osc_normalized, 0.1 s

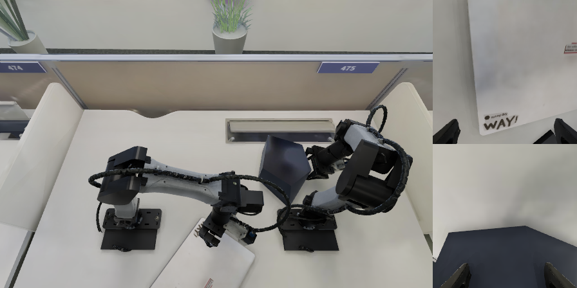R 176 -331 60, -1 37 -93, -100 0 1, 73. L -53 9 77, -31 12 -94, -80 49 33, 93. Camera -179 8 831, 52 0 -86, 0 -100 0

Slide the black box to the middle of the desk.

[0.008, 0.038, 0.004, 0.012, -0.002, 0.016, -0.56, 0.082, 0.026, 0.036, -0.030, 0.039, 0.035, -1.00]
